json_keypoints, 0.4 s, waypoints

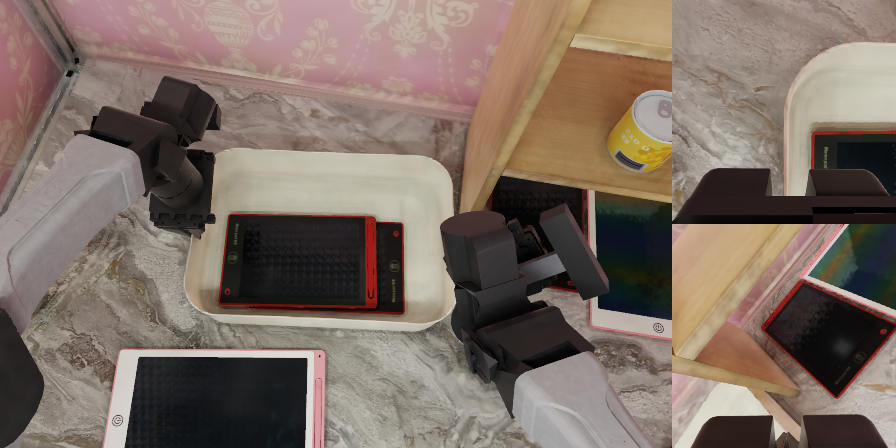R 457 -126 132, 77 -23 -60, -58 -65 -49, 0. L 439 243 66, 24 4 -97, 16 -99 0, 3. Camera 165 -6 775, 42 8 -91, 19 -98 1
{"right": {"points": [364.7, -98.2, 203.6, 462.4, -119.1, 136.4, 450.9, -132.2, 126.7]}, "left": {"points": [410.3, 238.3, 182.1, 440.8, 232.2, 65.6, 437.1, 254.5, 65.7]}}

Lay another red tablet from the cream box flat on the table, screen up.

{"right": {"points": [363.6, -62.9, 193.1, 454.2, -54.1, 114.2, 449.8, -73.0, 109.6]}, "left": {"points": [410.0, 238.3, 182.2, 440.5, 233.5, 65.8, 437.3, 253.2, 65.9]}}
